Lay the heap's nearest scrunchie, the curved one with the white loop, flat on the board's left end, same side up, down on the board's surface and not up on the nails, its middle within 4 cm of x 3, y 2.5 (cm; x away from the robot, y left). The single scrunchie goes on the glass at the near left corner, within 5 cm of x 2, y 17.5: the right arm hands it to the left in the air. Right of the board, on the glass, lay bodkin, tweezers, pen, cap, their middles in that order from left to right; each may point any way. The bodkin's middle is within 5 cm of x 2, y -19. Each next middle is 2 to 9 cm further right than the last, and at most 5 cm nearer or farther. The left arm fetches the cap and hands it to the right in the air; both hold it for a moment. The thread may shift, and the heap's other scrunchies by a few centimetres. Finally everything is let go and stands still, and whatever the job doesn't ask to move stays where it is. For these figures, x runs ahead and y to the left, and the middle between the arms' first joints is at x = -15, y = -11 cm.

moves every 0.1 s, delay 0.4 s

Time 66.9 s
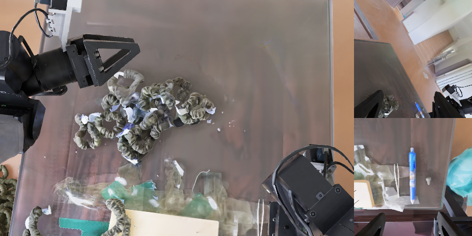C574 R543685258496600509599505491073 L481669326594503534522418447073

hold
hold
hold
hold
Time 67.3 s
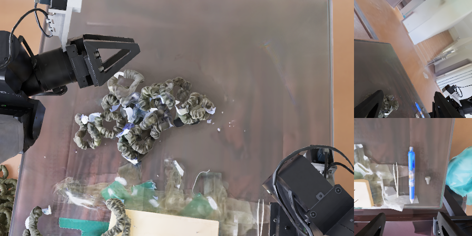C574 R544685258496600508599505491073 L481669326594503534522418447073

hold
hold
hold
hold
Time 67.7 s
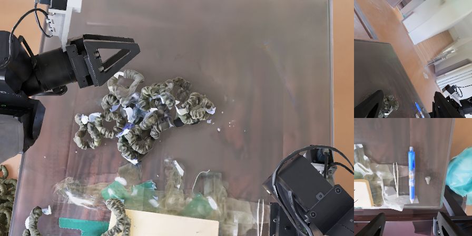C574 R544685258496600508599505491073 L481669326594503534522418447073

hold
hold
